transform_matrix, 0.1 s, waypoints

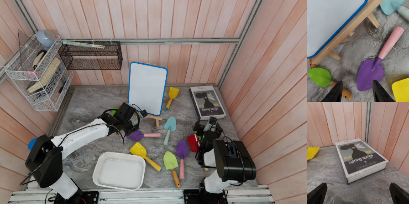R 352 -373 111, 93 -34 -14, -34 -94 0, 93. L 335 43 124, 49 -27 -83, -80 -52 -30, 46. Camera -120 -52 876, 63 -2 -77, -2 -100 0
right matrix: 0.128 -0.339 0.932 0.352 -0.049 -0.941 -0.335 -0.373 0.991 -0.003 -0.137 0.111; gripper: 0.093
left matrix: 0.354 -0.798 0.487 0.335 -0.806 -0.524 -0.274 0.043 0.474 -0.296 -0.829 0.124; gripper: 0.046

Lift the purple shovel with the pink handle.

left matrix: 0.144 -0.960 0.242 0.315 -0.984 -0.165 -0.069 -0.011 0.106 -0.228 -0.968 0.107
